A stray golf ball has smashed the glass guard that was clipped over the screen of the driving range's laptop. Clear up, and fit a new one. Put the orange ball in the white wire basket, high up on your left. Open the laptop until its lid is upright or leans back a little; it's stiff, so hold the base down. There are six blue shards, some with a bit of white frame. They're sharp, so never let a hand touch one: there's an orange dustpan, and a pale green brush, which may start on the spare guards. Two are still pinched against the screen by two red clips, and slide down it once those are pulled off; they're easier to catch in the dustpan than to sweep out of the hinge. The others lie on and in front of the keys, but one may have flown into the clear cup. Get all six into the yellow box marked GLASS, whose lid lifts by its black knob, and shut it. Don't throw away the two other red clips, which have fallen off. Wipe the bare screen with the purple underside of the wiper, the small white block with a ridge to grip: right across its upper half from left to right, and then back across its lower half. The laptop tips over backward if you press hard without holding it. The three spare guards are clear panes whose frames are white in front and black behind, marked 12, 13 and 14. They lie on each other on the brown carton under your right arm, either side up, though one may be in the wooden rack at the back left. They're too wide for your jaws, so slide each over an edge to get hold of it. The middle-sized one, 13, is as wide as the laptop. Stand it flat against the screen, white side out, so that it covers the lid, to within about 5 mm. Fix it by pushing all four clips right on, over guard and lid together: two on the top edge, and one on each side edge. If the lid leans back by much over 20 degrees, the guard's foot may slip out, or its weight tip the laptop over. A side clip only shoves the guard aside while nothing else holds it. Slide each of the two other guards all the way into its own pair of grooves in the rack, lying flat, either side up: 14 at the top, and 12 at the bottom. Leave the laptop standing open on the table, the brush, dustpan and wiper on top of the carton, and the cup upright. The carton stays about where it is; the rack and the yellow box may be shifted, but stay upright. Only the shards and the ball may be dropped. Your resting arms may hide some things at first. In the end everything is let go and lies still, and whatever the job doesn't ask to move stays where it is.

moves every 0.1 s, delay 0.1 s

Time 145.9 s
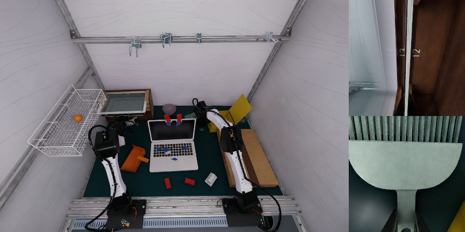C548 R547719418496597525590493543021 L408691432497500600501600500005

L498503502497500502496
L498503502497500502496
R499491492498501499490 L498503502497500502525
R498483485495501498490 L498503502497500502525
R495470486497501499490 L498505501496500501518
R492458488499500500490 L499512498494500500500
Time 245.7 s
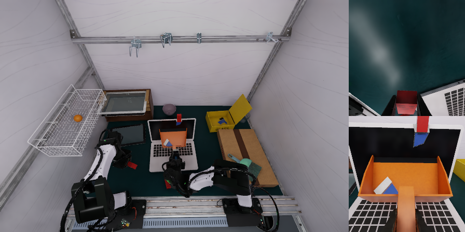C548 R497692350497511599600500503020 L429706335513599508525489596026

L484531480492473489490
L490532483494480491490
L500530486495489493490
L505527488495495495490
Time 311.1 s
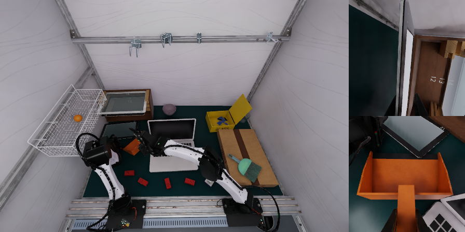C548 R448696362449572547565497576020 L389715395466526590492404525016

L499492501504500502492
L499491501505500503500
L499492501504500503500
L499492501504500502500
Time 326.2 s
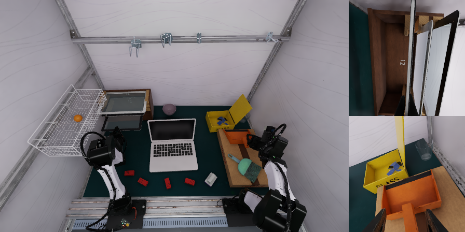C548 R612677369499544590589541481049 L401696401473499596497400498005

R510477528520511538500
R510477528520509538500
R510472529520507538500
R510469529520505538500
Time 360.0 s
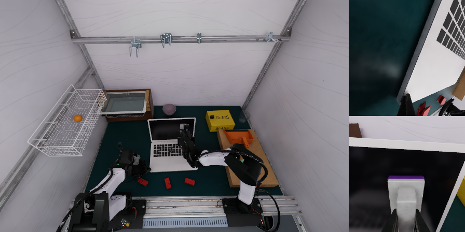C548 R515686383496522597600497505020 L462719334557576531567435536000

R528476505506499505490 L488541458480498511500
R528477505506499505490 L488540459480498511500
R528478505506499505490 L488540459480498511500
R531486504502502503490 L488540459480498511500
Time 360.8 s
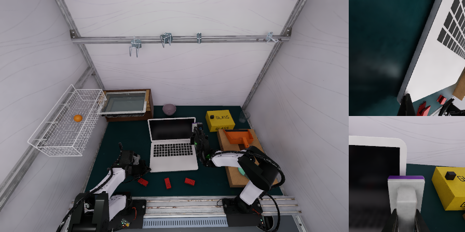C548 R533686384498525597600496503020 L462719334557576530567435536000

R496483484503501509490 L488540459481498510500
R491487485505501511490 L488540459480498510500
R487506487504501509490 L488539460481498510500
R488518491504501507490 L488539460481498510500
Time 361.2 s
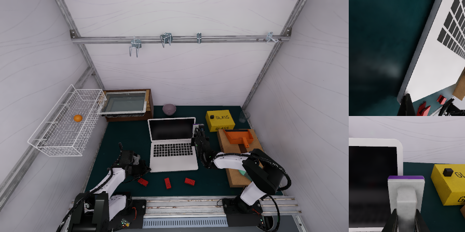C548 R532686380497525597600501503020 L462719334557576530567435536000

R492517495504502506490 L488540459480498510500
R493516497503501504490 L488539460481498510500
R491506499505501505490 L488540460481498510500
R490504500505500505490 L488540459480498510500
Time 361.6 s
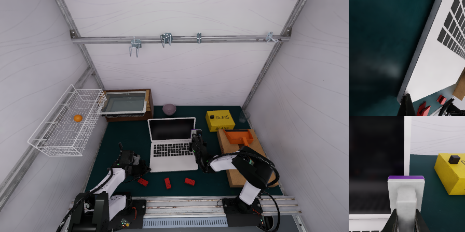C548 R530696378498527596600500502020 L462719334557576530567435536000

R491506500504500504490 L488539460481498510500
R493500500504500504490 L488539460481498510500
R494498501503500504490 L488540459480498510500
R495497502503500503490 L488539460481498510500
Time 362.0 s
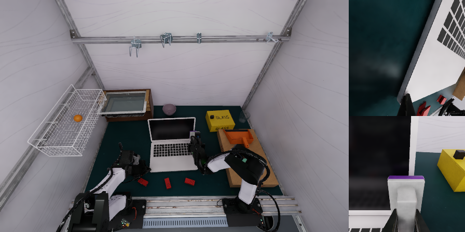C548 R529700378497527596600500503020 L462719334557576530567435536000

R495499503503500503490 L488540460481498510500
R494501503502500502490 L488540459480498510500
R494500504 L488539460481498510500
R494498505502500502490 L488539460481498510500
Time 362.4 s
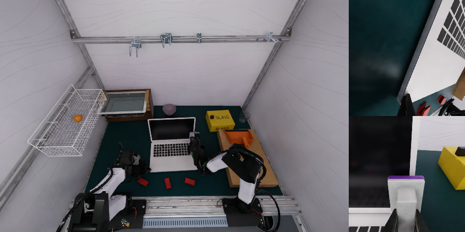C548 R529704378498528596600498503020 L462719334557576530567435536000

R494495506503500503490 L488540459480498510500
R493491506503500503490 L488540460481498510500
R493488505504500504490 L488540460481498510500
R492487505504500504490 L488540459480498510500
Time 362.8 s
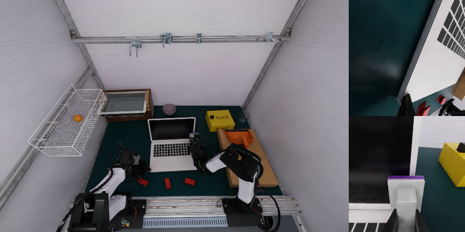C548 R529705378498529596600497503020 L462719334557576530567435536000

R493488505504500504490 L488539460481498510500
R493488505504500504490 L488539460481498510500
R495489504504500504490 L488540460480498510500
R497493503503500503490 L488539460481498510500
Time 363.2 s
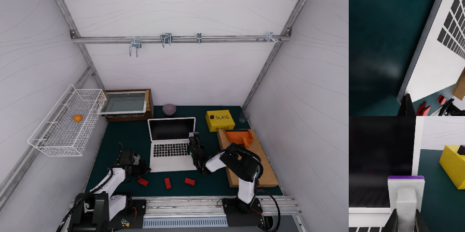C548 R527703380497527596600500503020 L462719334557576530567435536000

R499497501 L488540460481498510500
L488540459480498510500
L488539460481498510500
L488539460481498510500
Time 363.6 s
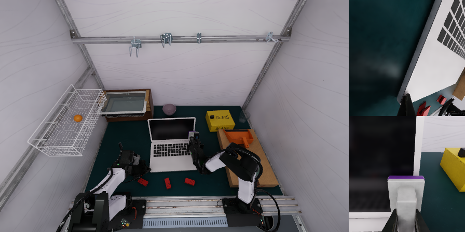C548 R527702380497525597600501503020 L462719334557576530567435536000

L488540459480498510500
L488540460481498510500
R499500504501499499490 L488540460481498510500
R498500508502498500490 L488540459480498510500
R492501507502497501490 L488539460481498510500
R487501504501496502490 L488539460481498510500
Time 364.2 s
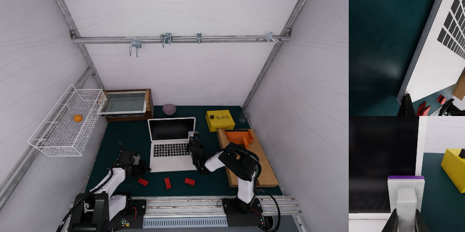C548 R526703381496524597600501504020 L462719334557576530567435536000

R482500500500497501490 L488540459480498510500
R477501499 L488539460481498511500
R471501499499497500490 L488540460481498511500
R500500500500500500490 L500500500500500500500
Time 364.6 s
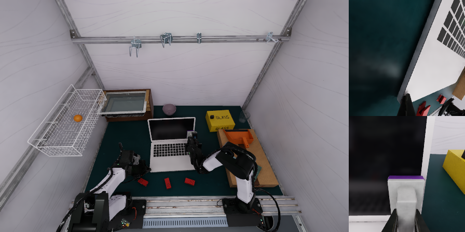C548 R522703381496523597600500504020 L462719334557576530567436536000

R500500500 L500500500500500500500
R504501499 L499499499
L499502498
L499502498
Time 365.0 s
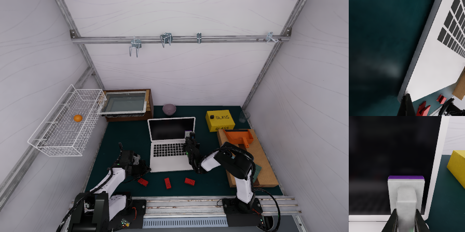C548 R521703381495523597600501505020 L462719334557577530568436536000

L499502498
L499502499
R503498496501498501490 L497509491496499502500
R505497493503497502490 L495516484493498504500
R513497494503497501490 L494518482492498505500
R518496497502498501490 L492520480491497506500
R514493505502499501490 L493521479490498506500
R507488509503499502490 L493523478490498506500
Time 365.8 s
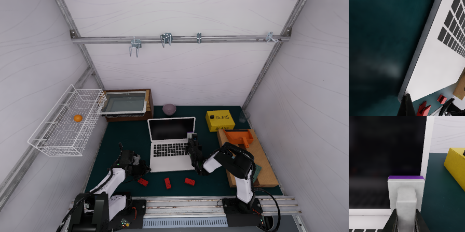C548 R527705381496523597600500504020 L462719334557577530568436535000

R498489509503497503490 L493522478490498506500
R493492508502496502490 L493522478490498506500
R487491506502496503490 L493522478490498506500
R481489504502496504490 L493522478490498506500
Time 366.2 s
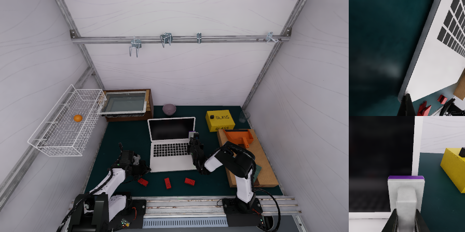C548 R528705382497523597600500503020 L462719334557577530568436535000

R473489504502496504490 L493522479490498506500
R466490503502496504490 L493522479490498506500
R462492501502497504490 L492521479490498505500
R463496499501498503490 L492520480490498505500
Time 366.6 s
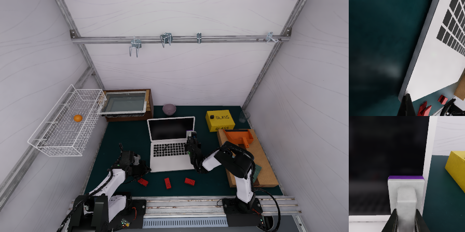C548 R521702383495521598600501505020 L462719333557576531568436534000

R465500498499498502490 L492520480490498505500
R467502498 L492520480490498505500
R469504498 L492520480490498506500
R469506497 L492520480490498506500
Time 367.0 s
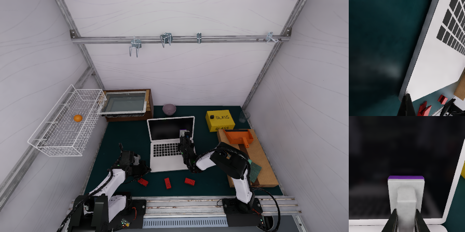C548 R510701382493520598600503507020 L462719333557576531568435534000

R468507497 L494515486493499504500
R468506497 L496510492496500503500
R469506497 L499504496499501500500
R470506497 L502498500502503498500
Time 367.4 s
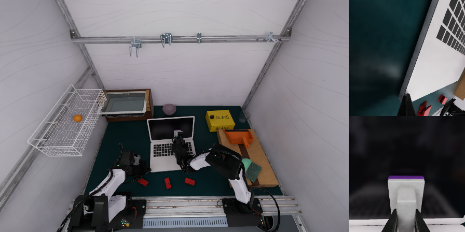C548 R500701382493520598600503507020 L462719333557576531568435534000

R470507497 L504495493499505496500
R470507497 L507492486495506495500
R470508497 L502479489497506496500
R470508497 L497465495502505497500
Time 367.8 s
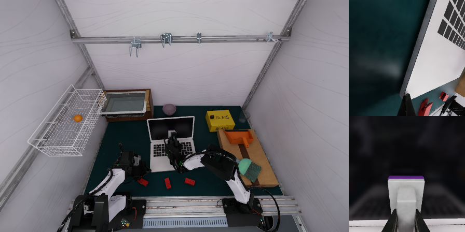C548 R490700381492520598600504507020 L462719330558577525569436534000

R470508498 L484457511514503503514
R470508498 L474458520523502507506
R471508498 L465472522528502513505
R471508498 L458483524531503519500
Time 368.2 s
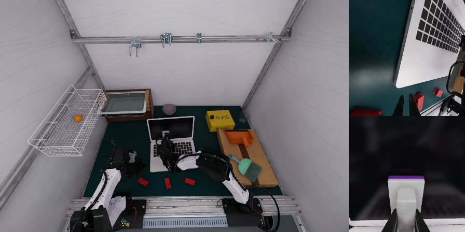C548 R480700380493520598600504507020 L454707336553574540572435524003

R471508498 L459486527532506524506
R471508498497500499490 L460486530533508527500
R471509499497500499490 L463485532532510530505
R472509499497500498490 L464483534532511532500
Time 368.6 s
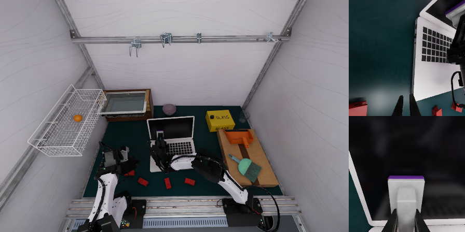C548 R470700379492520598600504507020 L442705343539571559586449505010

R474511498498500498490 L467480535531513534505
R475513498498501498490 L469478536531513535500
R485513494498502496490 L471476537530514536506
R493513490498503495490 L472476537529513537505
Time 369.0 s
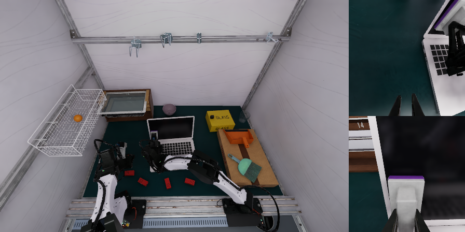C548 R461700379492520598600505507020 L433701351526564572596478484016

R501509483498503495490 L474474537528513537507
R503504477499502496490 L477473537528514538505
R501502480499501497490 L478470538528513539506
R503501486500501497490 L479468538528512540500
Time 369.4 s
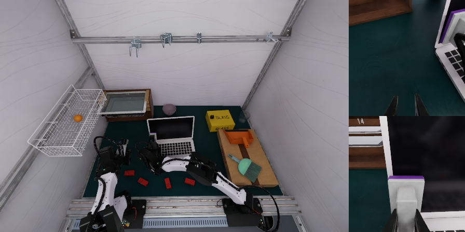C548 R461702374494521598600503505020 L427698360517556581594514470024

R505498494 L479465539529511540506
R506497498 L479464539529510541500
R506496498 L481459541529509542505
R505497498 L481453542530509543500
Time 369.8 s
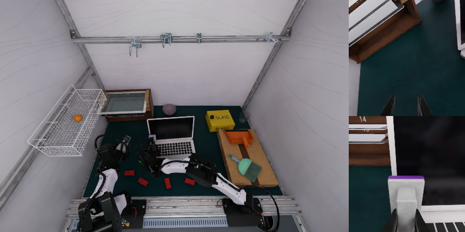C548 R461702373495521598600502505020 L421694370509544589580551467031

R504496498 L482452542530507543500
R502494499 L482451542530506543500
R501492499 L482450543530505543500
R500492499 L482448544531504543500
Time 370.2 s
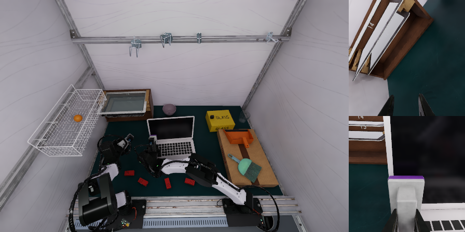C548 R462703373496522598600499504020 L417690380503532595553580472032

R500494499 L482449546530502542500
R499497500 L483451546529501542500
L483459548525500539500
R499502500 L483468548521500535500
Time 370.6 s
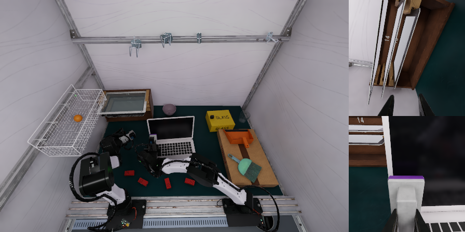C548 R462701373496521598600501504020 L412686394498515599519597485032

R499502499 L487477542516499526500
R499502500 L492484536511500517500
R499502499 L498485528509500510500
R499502500 L501486524508501505500
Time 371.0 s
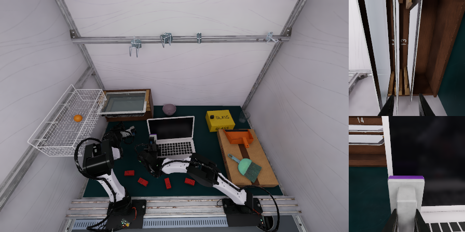C548 R462701373496521598600501504020 L409686406496509600500600491032

R499502500 L501486515507501503500
R499502500 L501487509506501502500
R499502500 L500486505506500502500
R499502500 L500486504506500501500
